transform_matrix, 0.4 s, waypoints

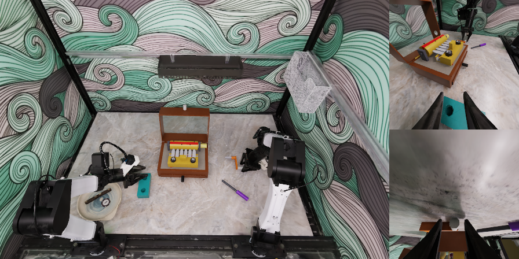R 353 -299 16, 1 40 -92, -100 3 0, 39. L 273 165 102, 36 -86 -36, -92 -39 0, 37. Camera -172 -52 900, 66 0 -75, 0 -100 1
right matrix: -0.025 -1.000 0.011 0.353 -0.915 0.027 0.403 -0.299 -0.403 0.000 -0.915 0.016; gripper: 0.039
left matrix: 0.140 -0.923 0.359 0.273 -0.331 -0.386 -0.861 0.165 0.933 0.002 -0.359 0.102; gripper: 0.037

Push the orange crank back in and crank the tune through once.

right matrix: -0.007 -1.000 0.011 0.352 -0.913 0.011 0.408 -0.295 -0.408 -0.007 -0.913 0.013; gripper: 0.038
left gripper: 0.038
